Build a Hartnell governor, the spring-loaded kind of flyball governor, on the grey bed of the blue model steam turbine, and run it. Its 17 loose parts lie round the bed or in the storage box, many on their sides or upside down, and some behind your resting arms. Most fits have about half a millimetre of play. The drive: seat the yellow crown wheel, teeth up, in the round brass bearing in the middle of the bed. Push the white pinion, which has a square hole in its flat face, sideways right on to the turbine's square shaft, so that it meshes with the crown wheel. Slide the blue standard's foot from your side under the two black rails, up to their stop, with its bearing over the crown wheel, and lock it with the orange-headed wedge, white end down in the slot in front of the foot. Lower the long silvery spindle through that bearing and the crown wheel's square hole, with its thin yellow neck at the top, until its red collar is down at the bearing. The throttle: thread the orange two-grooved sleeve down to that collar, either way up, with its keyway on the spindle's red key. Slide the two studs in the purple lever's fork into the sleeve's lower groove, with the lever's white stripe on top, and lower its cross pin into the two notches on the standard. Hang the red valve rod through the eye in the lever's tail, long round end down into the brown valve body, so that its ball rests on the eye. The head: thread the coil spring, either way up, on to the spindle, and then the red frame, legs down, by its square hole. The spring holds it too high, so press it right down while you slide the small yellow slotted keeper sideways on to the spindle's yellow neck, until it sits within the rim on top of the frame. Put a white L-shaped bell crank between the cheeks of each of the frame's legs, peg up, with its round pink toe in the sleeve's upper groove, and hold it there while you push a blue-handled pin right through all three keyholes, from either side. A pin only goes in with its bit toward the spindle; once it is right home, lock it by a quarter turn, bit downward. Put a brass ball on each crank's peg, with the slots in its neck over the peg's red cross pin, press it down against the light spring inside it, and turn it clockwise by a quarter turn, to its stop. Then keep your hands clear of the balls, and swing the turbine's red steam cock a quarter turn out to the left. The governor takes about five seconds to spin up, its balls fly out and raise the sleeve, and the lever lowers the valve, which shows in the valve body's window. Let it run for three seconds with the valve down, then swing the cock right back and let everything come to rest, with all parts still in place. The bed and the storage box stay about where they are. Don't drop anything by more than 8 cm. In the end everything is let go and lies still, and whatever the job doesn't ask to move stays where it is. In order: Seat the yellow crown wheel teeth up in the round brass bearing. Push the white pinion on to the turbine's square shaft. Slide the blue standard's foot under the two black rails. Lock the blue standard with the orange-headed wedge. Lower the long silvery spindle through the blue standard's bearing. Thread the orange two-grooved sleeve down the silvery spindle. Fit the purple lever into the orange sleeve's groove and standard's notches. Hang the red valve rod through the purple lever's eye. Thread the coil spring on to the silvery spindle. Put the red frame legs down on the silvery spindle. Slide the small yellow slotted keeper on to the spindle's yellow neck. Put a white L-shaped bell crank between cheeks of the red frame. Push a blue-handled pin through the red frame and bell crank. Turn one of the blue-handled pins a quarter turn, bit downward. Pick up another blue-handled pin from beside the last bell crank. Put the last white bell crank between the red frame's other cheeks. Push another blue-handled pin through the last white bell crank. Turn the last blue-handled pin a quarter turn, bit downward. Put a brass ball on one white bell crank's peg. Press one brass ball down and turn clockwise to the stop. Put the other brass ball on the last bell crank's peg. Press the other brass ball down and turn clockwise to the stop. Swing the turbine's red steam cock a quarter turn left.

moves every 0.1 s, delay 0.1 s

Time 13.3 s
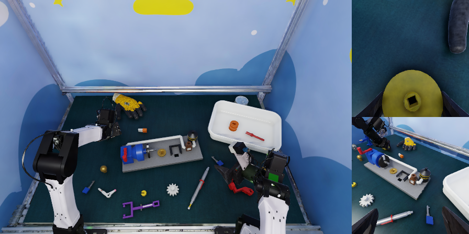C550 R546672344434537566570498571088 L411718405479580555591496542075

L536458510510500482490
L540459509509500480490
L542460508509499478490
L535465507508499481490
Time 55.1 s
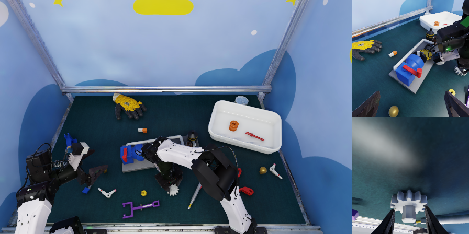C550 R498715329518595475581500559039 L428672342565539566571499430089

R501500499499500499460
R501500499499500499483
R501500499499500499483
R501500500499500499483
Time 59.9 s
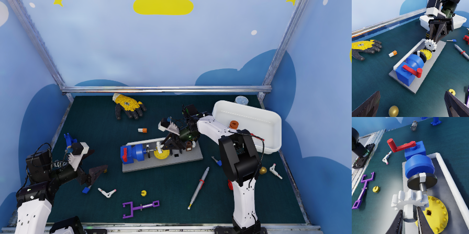C550 R485693368416549479490525596017 L428672342565539566571499430089

R499504514519494520490
R497504510515495515490
R495502506511496512490
R495503505509497510490
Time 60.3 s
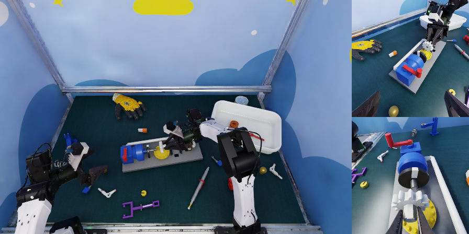C550 R486698372411541481485512598017 L428672342565539566571499430089

R497504503506497508490
R497503502505498507490
R496500502505498507490
R495500501505498507490
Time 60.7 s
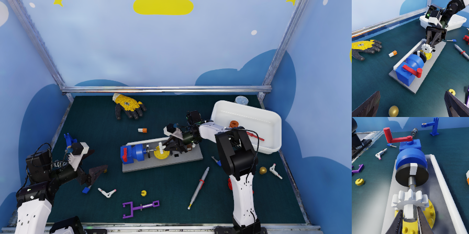C550 R486702372410540481483510598017 L428672342565539566571499430089

R494501501504498506490
R494502500503498506490
R495500500503498506490
R496498500503498506490
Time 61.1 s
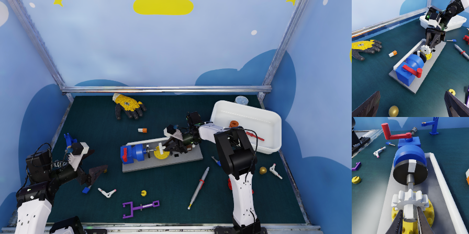C550 R486704373410539482483508598017 L428672342565539566571499430089

R496495500503498506490
R496494500503498506490
R496493500502498506490
R496494499502498506490
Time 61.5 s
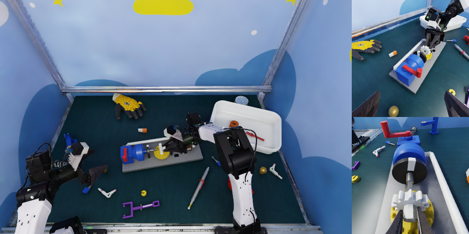C550 R486705373410539482483507598017 L428672342565539566571499430089

R497495499502498505490
R498496499501499503490
R498497500
hold
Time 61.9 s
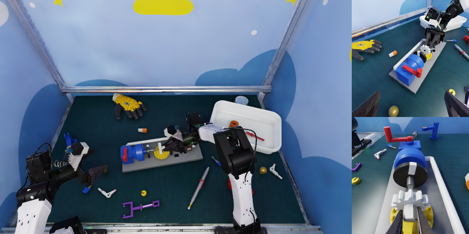C550 R485703373408535481482505598017 L428672342565539566571499430089

hold
hold
hold
R499502499496500500490
R498503499493500500490
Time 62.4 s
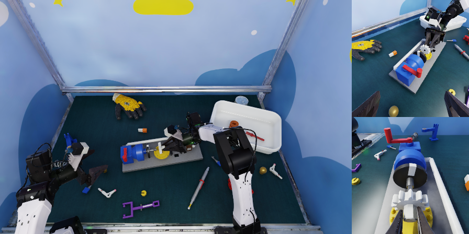C550 R485703373408535481481505598017 L428672342565539566571499430089

R498504499491500500490
R497503500489500500490
R495499501493500501490
R495498501495500500490
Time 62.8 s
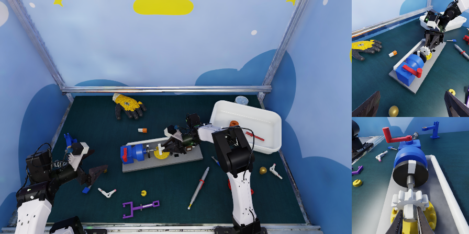C550 R484705373408533479482512598017 L428672342565539566571499430089

R495498500
R496499500
R496499501
R497499502
